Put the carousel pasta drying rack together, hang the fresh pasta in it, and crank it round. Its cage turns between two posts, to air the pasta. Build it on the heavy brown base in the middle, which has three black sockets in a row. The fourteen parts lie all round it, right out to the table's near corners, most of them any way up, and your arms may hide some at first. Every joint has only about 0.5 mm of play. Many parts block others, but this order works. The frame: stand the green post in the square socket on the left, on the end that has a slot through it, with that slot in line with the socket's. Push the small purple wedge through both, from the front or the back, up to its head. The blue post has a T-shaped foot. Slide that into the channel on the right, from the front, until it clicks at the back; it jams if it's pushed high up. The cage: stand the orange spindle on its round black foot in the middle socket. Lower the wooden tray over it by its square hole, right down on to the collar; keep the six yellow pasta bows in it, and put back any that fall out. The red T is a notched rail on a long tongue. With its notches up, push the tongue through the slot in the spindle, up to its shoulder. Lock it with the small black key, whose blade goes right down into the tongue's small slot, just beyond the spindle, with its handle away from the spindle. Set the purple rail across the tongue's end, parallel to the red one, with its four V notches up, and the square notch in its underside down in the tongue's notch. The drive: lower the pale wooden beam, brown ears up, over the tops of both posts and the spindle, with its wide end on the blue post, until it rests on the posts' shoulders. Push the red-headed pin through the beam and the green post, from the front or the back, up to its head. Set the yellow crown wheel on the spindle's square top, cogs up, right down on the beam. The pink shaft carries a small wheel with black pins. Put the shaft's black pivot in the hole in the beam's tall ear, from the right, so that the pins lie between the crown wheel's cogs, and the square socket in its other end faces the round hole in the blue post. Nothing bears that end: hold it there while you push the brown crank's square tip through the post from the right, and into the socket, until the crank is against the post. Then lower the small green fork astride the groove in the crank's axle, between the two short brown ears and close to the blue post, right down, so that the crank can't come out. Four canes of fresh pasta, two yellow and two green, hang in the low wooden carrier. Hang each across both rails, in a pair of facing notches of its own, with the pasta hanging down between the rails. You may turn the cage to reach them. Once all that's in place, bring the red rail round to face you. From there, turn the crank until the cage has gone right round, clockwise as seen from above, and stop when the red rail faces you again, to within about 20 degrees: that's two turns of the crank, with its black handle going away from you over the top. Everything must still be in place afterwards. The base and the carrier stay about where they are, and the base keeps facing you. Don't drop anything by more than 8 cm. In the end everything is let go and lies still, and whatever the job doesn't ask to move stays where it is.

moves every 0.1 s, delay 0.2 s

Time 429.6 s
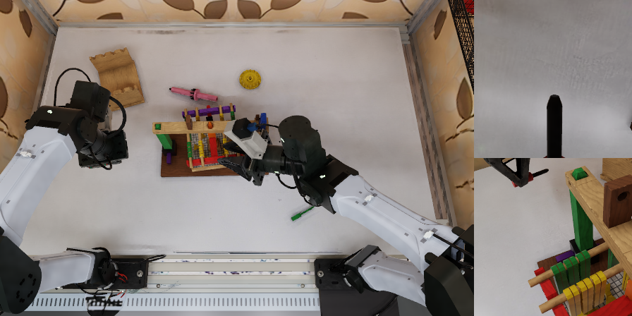C571 R492664310410537523531515594035 L433684313500599511599498517012

L526484484503504501490
L532482484503505501490
L535479489504505501490
L531476496505503500490
L526477501505502500490
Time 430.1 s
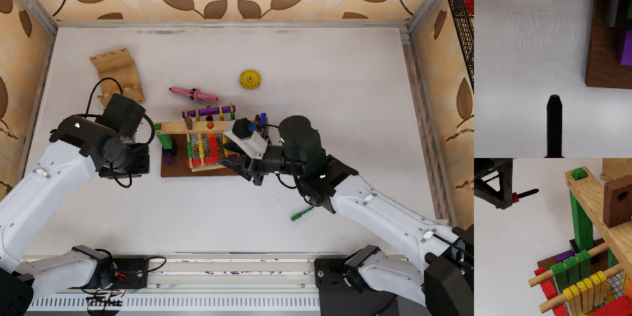C571 R492664310410537523531515594035 L446681306499599512600500506012

L520483504504501500490
L515487505
L512487506502500501490
L508487509
L504489510
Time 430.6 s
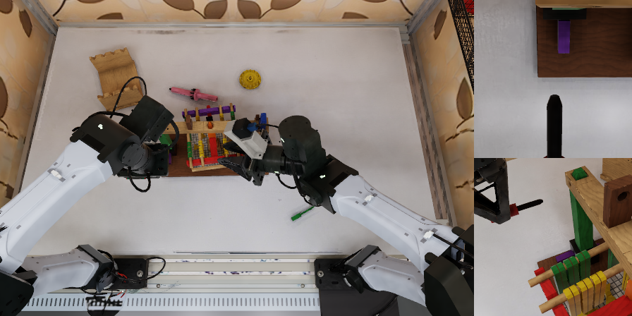C571 R492664310410537523531515594035 L456677307500599515600500502012

L500490511
L499490510
L499490511
L498490512
L497491510
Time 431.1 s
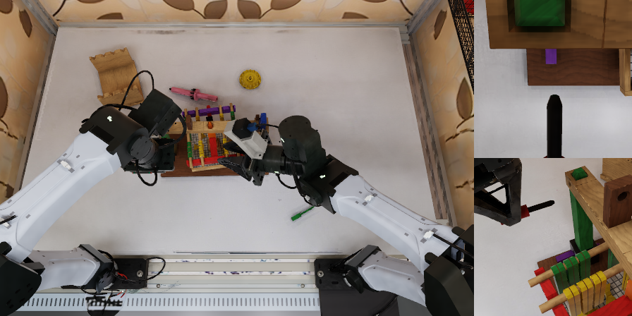C571 R492664310410537523531515594035 L458676309499599515600501502012

L498491507
L498490505503501499490
L499490505503501499490
L499490505503501499490
L499490505503501499490
L499491504
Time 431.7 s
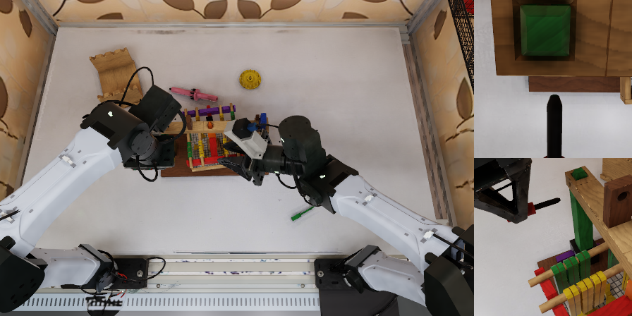C571 R492664310410537523531515594035 L457676311499599515600501502012

L498493502
L498495500
L499496499
L499497500
L500497500
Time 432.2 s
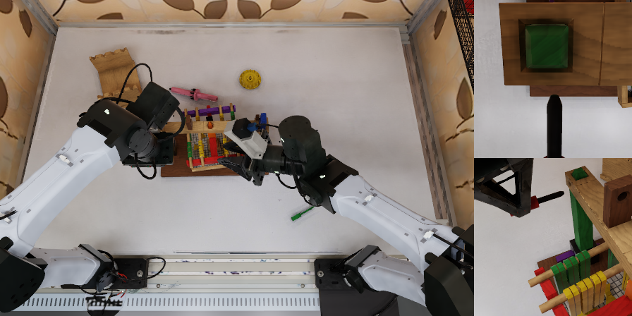C571 R492664310410537523531515594035 L457675312499599516600501501012

hold
hold
hold
hold
hold
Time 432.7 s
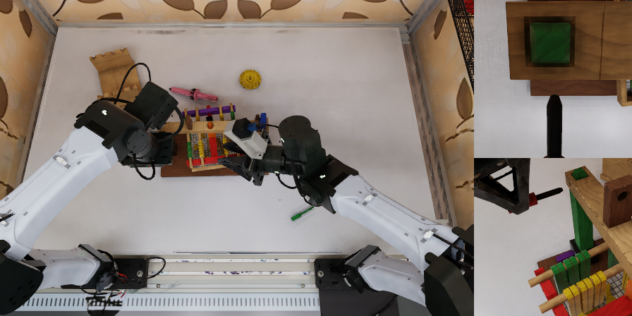C571 R492664310410537523531515594035 L457674312500599517600500501012

L500501500499499500490
L500501499
L499502499497499500490
L499503499497498500490
L499503499497498500490
L500504498497499500490
L501504498497499500490
L501504499
L502504499
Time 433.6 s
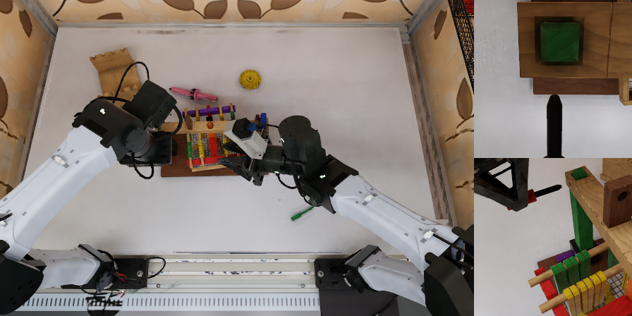C571 R492664310410537523531515594035 L456673312499599516600501502012

L501505499
L501505499
L501503499
L500502499
hold
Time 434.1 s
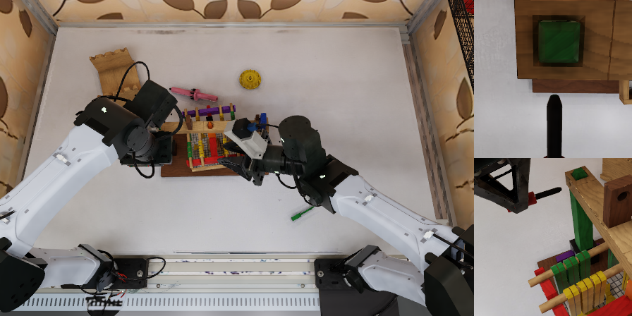C571 R492664310410537523531515594035 L456674312499599515600500503012

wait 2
L500500500501501500490
L501498501
L501498501501502500490
L501497501502502500490
L501497501
L501497501
L501497501
L501497501
L501497501
L500498501
L500498501
L500498501
L499498501
L500498500
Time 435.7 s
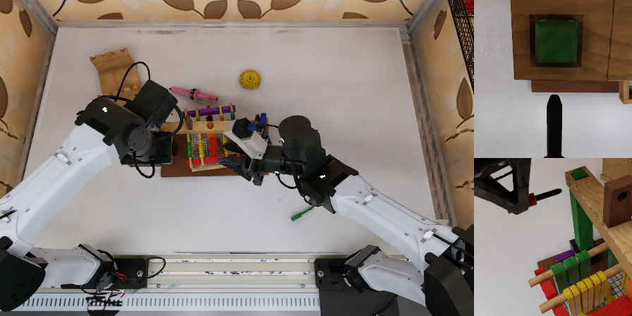C571 R492664310410537523531515594035 L456674312499599514600500502012

hold
hold
hold
hold
hold
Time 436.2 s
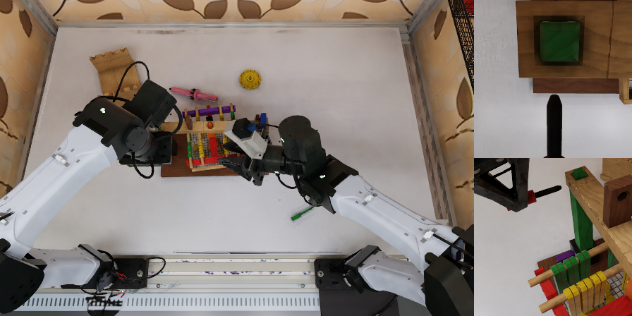C571 R492664310410537523531515594035 L456673312499599516600500502012

L500500502
L500500504501500499490
L500500505
L501500506
L501500504
L501501504
L501501504
L501501504
L500501504
L500501504
L500501504
L500501504
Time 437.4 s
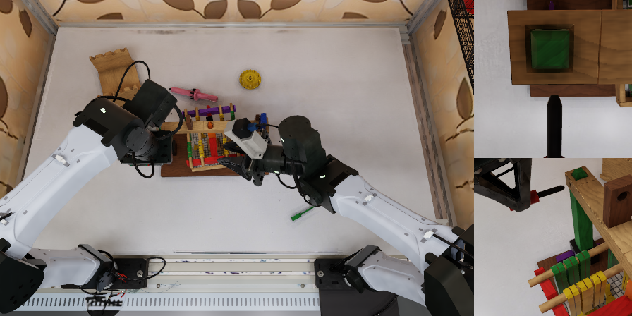C571 R492664310410537523531515594035 L457673313500599517600500501012

L501501503
L501502502
L501501502
L500501503
L500500503
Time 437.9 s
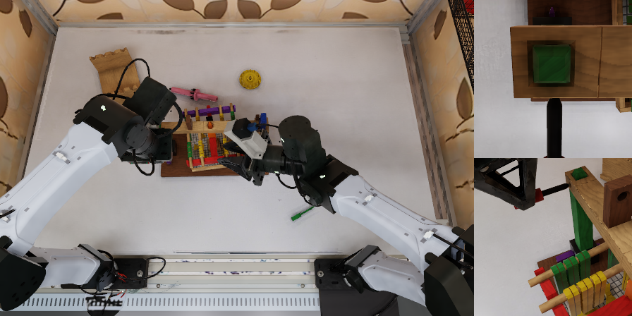C571 R492664310410537523531515594035 L457673314500599517600500501012

L500500503
L501500504
L501500504
L501500503
L501500502
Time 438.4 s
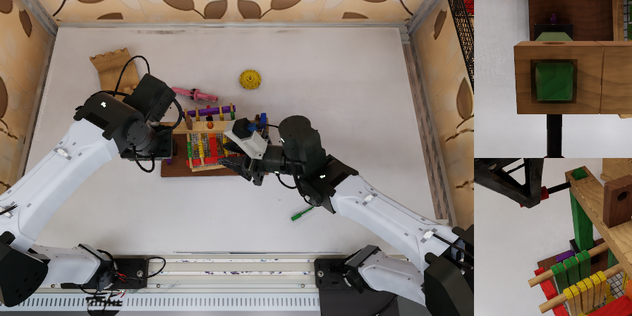C571 R492664310410537523531515594035 L456673316500599517600500501012

hold
hold
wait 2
L501500500500500504490
L502500501501500509490
L501500502501500510490
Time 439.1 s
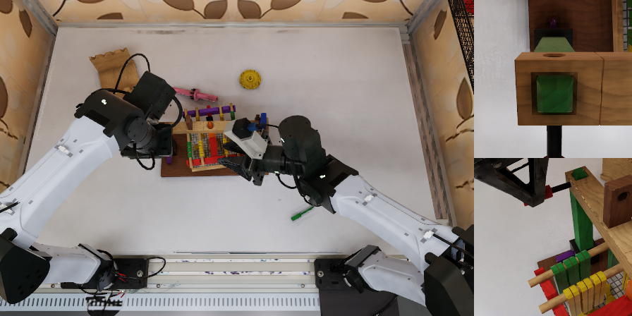C571 R492664310410537523531515594035 L457673317500599517600500501012

L499501501501499510490
L498500502501499501490
L498500503501499493490
L499500504501499486490
L501501503501500480490
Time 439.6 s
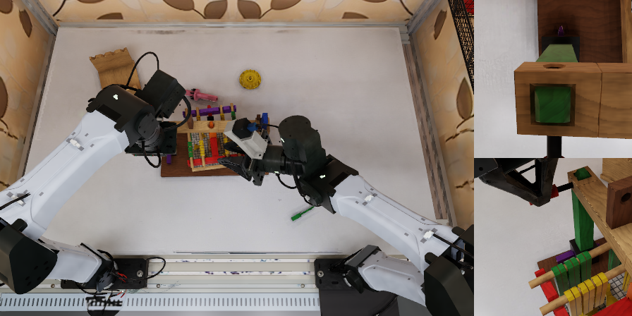C571 R492664310410537523531515594035 L457673318494598517600506501012

L502500501500501484490
L503500500500502490490
L503500501501502503490
L503501501501501511490
L500501504501500517490
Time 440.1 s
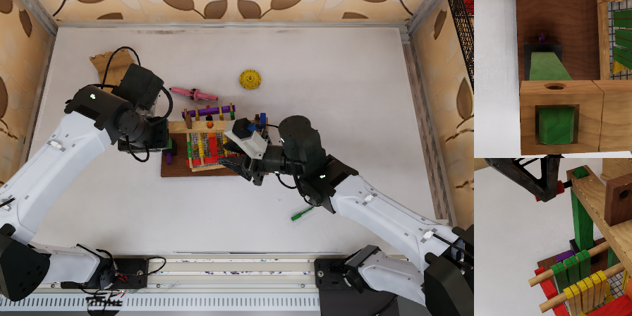C571 R492664310410537523531515594035 L456673320509598517599490502012

L498500504501500520490
L497500505501499512490
L496500505502498505490
L498500506503498493490
L500500506503498486490
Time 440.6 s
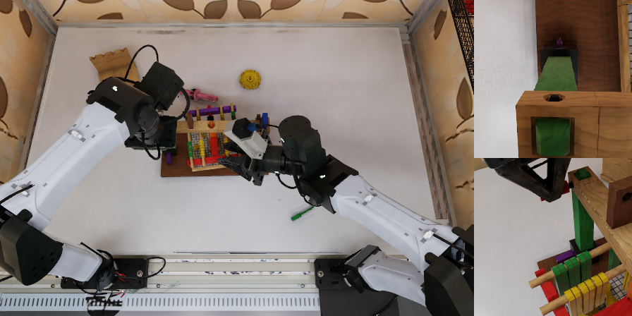C571 R492664310410537523531515594035 L457673321493598516600507500012

L501499506503499482490
L503499504504500482490
L505498505505501491490
L505498506505501499490
L504498506505500506490
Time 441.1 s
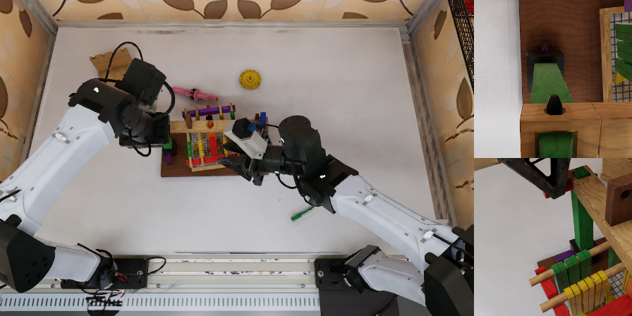C571 R492664310410537523531515594035 L456673322509598517599490502012

L503498508505500509490
L502498508505499508490
L501498508505499505490
L501498508505498502490
L501498508505498501490
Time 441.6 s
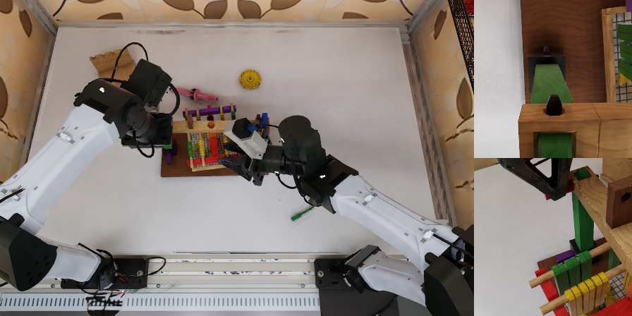C571 R492664310410537523531515594035 L457673322503598518600497501012

L501498508505498501490
L501498508505499501490
L501498508504499501490
L501498507504499501490
L501498507504499500490
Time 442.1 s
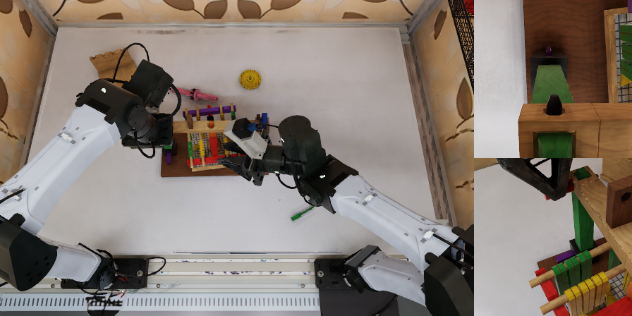C571 R492664310410537523531515594035 L457673322502598518600498501012

L501498507504499500490
L501498507503499499490
L501498507503500499490
L502498507503500499490
L502498506503500499490
L502498506503500499490
L502498506503500499490
L502498506503500499490
L502498506503500499490
L502498506
L503498505
L503498505
L502498505
L502498506
L502498505
R495486502498501498540 L502498505503500499514
R491474504497502495540 L502498505502500499511
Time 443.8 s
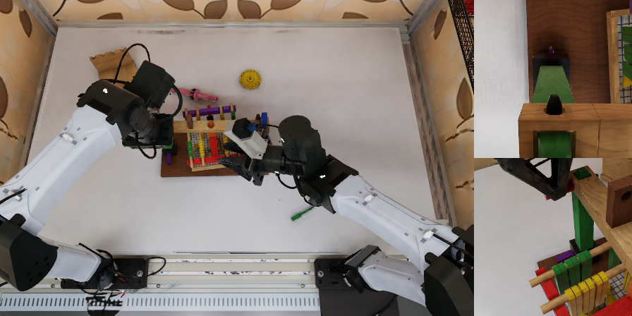C571 R492664310410537523531515594035 L457673322501598519600499502012

R489462510496504492529 L502498505502500499509
R489462511494505490508 L501501494497501499500
R493474511491506488500 L501501494497501499500
R500488516488508485500 L500495491496501500500
R504494521487509483500 L499489488495501500500
